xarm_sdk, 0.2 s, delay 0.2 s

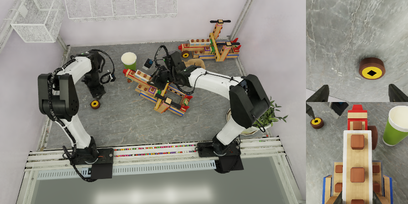R 327 6 155, 33 70 -63, 90 -43 0, 31. L 323 305 76, -3 21 -98, -85 -51 -9, 75. Camera -163 7 844, 47 -1 -88, -6 -100 -2
right.set_servo_cartesian([327.1, 5.8, 155.1, 179.9, -50.6, 64.8])
right.set_gripper_position(291)
left.set_servo_cartesian([322.5, 305.1, 76.1, -175.0, 11.5, -58.0])
left.set_gripper_position(692)

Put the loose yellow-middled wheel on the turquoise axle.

right.set_servo_cartesian([327.0, 5.9, 155.2, 179.8, -50.6, 64.9])
right.set_gripper_position(0)
left.set_servo_cartesian([301.3, 311.8, 56.0, -180.2, 15.2, -60.9])
left.set_gripper_position(701)
